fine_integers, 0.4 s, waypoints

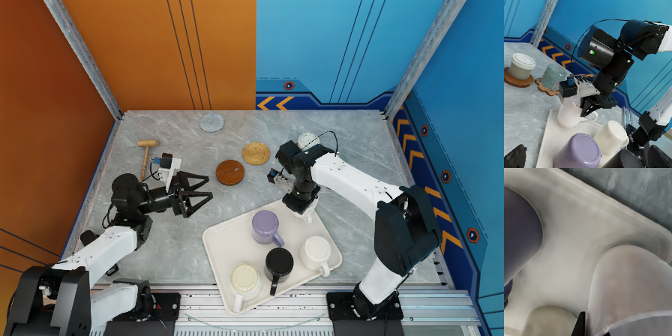R 261 -135 92, -2 1 -100, 77 -64 -2, 7. L 257 124 228, 28 -96 -1, -82 -24 52, 92. Camera -90 1 847, 55 0 -84, 0 -100 0
26120,-13525,9214,-28327,-13218,286,699,25672,12435,22834,15613,-5992,10079,9154

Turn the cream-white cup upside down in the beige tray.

25826,-12662,20372,-27640,-12951,-769,0,23523,12048,23611,15761,-4993,8065,9297
